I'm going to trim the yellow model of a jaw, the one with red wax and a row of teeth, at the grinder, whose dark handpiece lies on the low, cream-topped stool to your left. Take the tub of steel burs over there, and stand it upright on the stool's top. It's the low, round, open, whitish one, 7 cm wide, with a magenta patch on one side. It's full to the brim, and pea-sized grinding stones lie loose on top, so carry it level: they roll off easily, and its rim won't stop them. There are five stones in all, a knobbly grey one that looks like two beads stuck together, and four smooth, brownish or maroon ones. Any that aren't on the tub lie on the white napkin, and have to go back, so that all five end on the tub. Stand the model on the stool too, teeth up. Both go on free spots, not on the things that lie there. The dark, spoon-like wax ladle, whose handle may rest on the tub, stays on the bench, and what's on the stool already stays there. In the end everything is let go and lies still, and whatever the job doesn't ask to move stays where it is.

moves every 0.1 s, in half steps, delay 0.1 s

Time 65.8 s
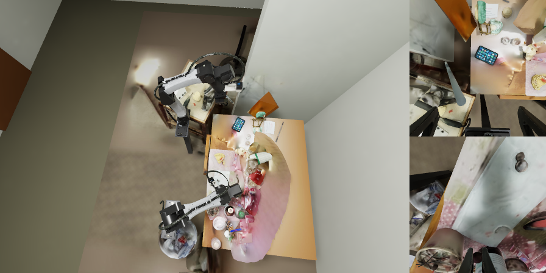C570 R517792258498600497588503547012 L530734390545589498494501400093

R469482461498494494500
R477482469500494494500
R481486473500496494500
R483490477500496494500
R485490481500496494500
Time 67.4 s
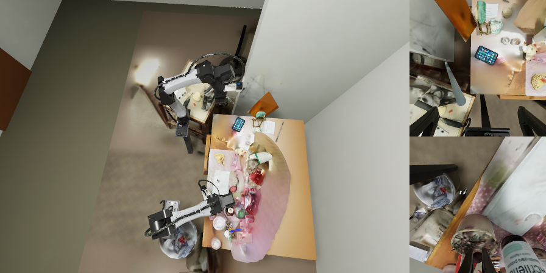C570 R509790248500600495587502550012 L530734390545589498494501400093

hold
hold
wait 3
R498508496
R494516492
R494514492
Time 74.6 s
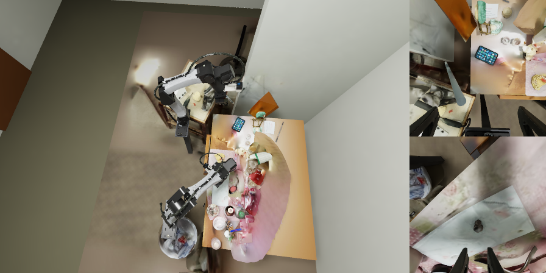C570 R520796284507599491566502575024 L530734390545589498494501400093

hold
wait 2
R498510500
R500520500
R498532498
R496540496
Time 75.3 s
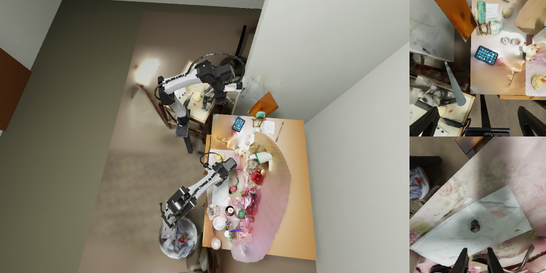C570 R521796285508599493567500574024 L530734390545589498494501400093

R494542494
R496536496
R496530496
R496526496
R494526494
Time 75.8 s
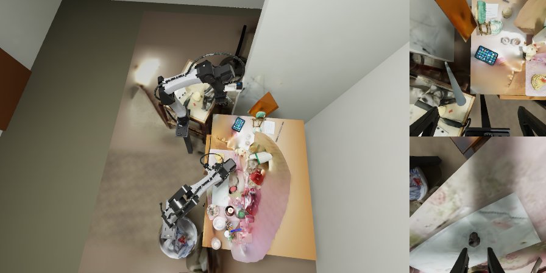C570 R521801285508599492567501574024 L530734390545589498494501400093

R494526494
R492526492
R492520494
R492516492
R492512492
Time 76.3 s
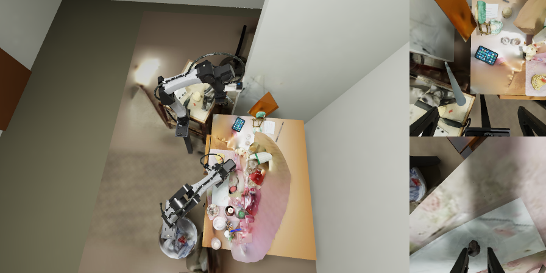C570 R521804285508599493567500574024 L530734390545589498494501400093

R492512492
R490512492
R490512492
R492510492
R496506496
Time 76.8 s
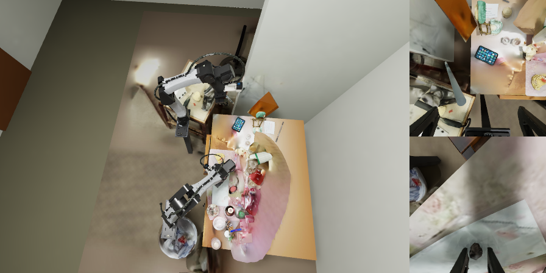C570 R521805284507599492567501574024 L530734390545589498494501400093

hold
hold
hold
R500500498500500500495
R500500498500500500495
R500500498500500500494
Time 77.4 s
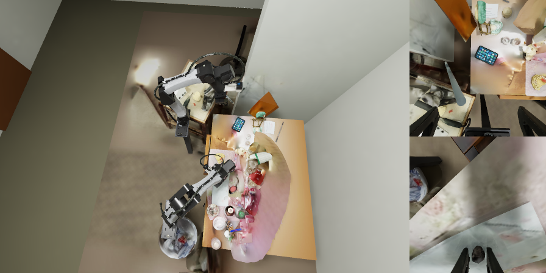C570 R520806284507599492567502574021 L530734390545589498494501400093

R500500500500500500494
R500500500500500500494
R500500500500500500494
R500500500500500500495
R500500500500500500495
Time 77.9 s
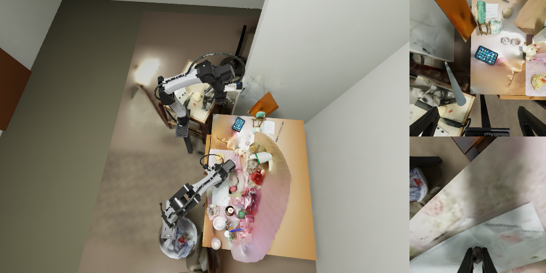C570 R520806284507599492567502574013 L530734390545589498494501400093

R500500500500500500495
R500498500500500500495
R500484498500500500507
R500470498
R497442482
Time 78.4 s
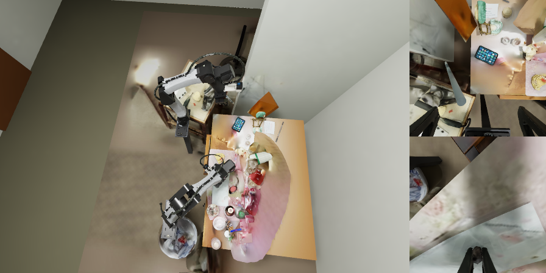C570 R520806284507599491567502574012 L530734390545589498494501400093

R493412466
R492408444502502494500
R493414426502504492500
R488440432500504494500
R481468423496502498500
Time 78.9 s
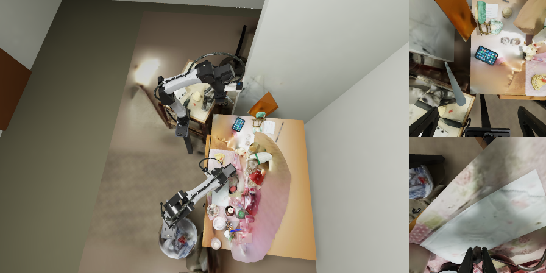C570 R519795276508599491569501572012 L530734390545589498494501400093

R479478421496502498500
R479478411496504496500
R490472438500502492500
R496472448500500490500
R496476454500498492500
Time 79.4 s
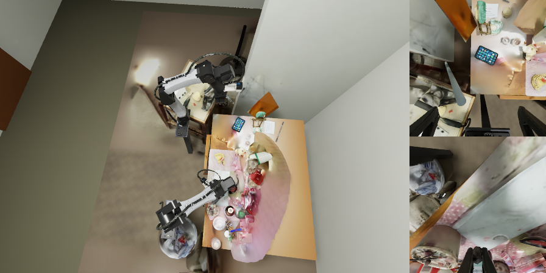C570 R515793260506599487573504569012 L530734390545589498494501400093

R494480452500500492500
R498478456500500492500
R499478464500500492500
R501480472500498492500
R501482476500498492500
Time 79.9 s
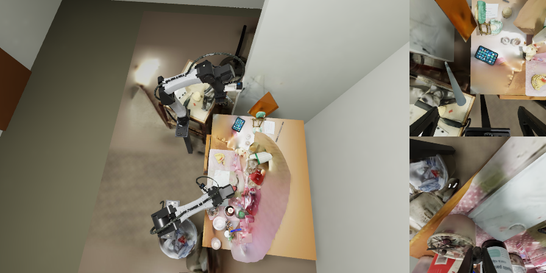C570 R514792252507599486574504567012 L530734390545589498494501400093

R501484480500498492500
R503482482500498492500
R503482480500500492500
R503482480502500492500
R502484486502498492500
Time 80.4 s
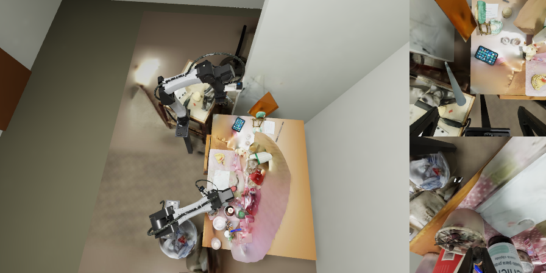C570 R513792248507599485575504567012 L530734390545589498494501400093

R504484492502498492500
R504484498502498494500
R504484498502498494500
R504484498502498494500
R504484498502498494500
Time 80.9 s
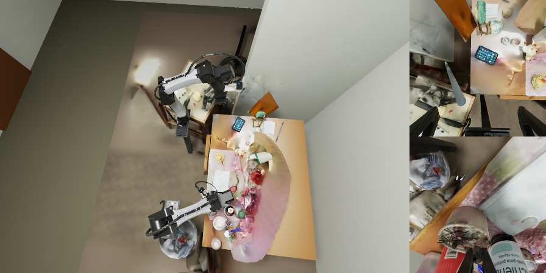C570 R512792246508599486575504567012 L530734390545589498494501400093

R504486500
R502492500
R502496500
hold
hold
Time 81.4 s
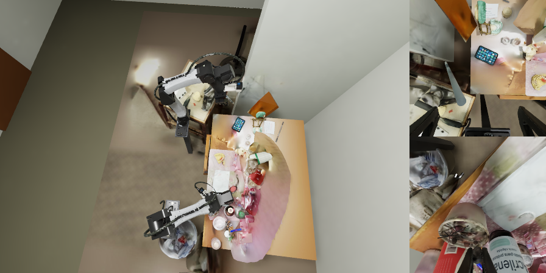C570 R513790246510599486574502567012 L530734390545589498494501400093

R500506494
R500514488
R500514490
R498518492
R500518496
R498522494
R500520494
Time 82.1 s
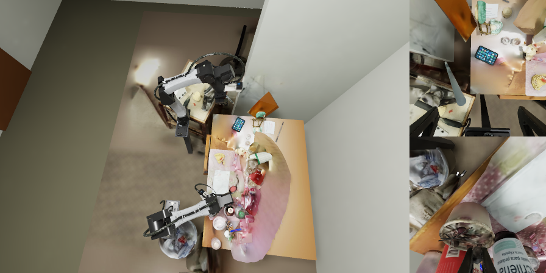C570 R513792244510599486574502567012 L530734390545589498494501400093

R500520496
R502520498
R502518500
R502512500
R502510500
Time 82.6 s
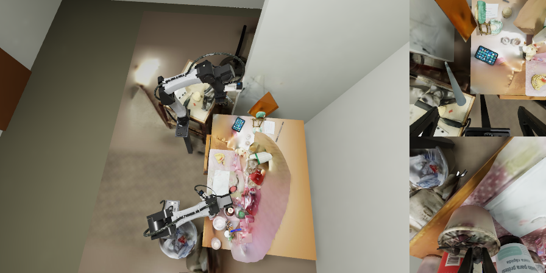C570 R513795243511598486574501567012 L530734390545589498494501400093

R500510500
R498510500
R496510500
R496508500
R498506500
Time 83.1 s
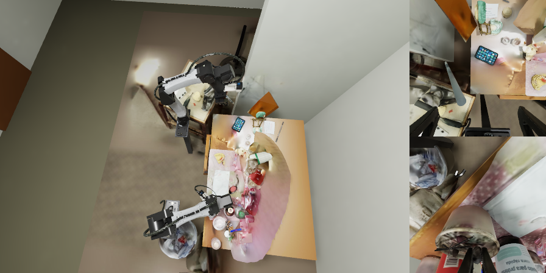C570 R513795243511598486574501567012 L530734390545589498494501400093

hold
hold
hold
hold
R498502500498500502514
R498502500498500500508
